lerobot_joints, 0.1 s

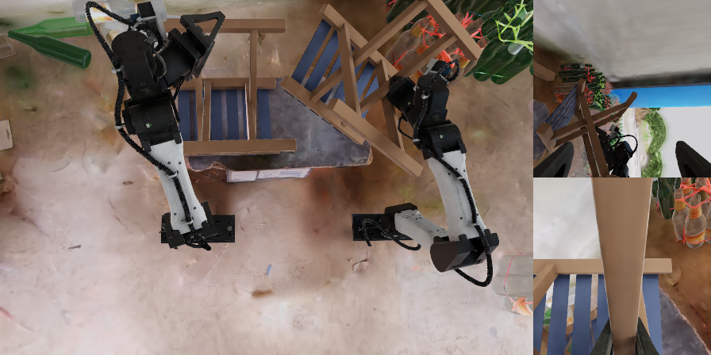R joints 11 65 66 -38 5 45, 342 -230 281, 80 6 -59, -33 -78 -53, 18. L joints 17 82 119 -54 60 -67, 322 226 533, 71 -68 -15, 0 -21 98, 90. Camera -112 204 1290, 20 -9 -98, -2 -100 9
{"right_j1.pos": 11.2, "right_j2.pos": 64.6, "right_j3.pos": 65.8, "right_j4.pos": -37.8, "right_j5.pos": 5.5, "right_j6.pos": 45.0, "right_grip.pos": 19, "left_j1.pos": 17.2, "left_j2.pos": 81.7, "left_j3.pos": 118.8, "left_j4.pos": -54.0, "left_j5.pos": 59.7, "left_j6.pos": -66.5, "left_grip.pos": 96}

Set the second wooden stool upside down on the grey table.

{"right_j1.pos": 10.9, "right_j2.pos": 70.3, "right_j3.pos": 69.3, "right_j4.pos": -41.8, "right_j5.pos": 5.9, "right_j6.pos": 34.0, "right_grip.pos": 0, "left_j1.pos": 17.3, "left_j2.pos": 80.4, "left_j3.pos": 118.8, "left_j4.pos": -56.2, "left_j5.pos": 61.5, "left_j6.pos": -67.6, "left_grip.pos": 96}
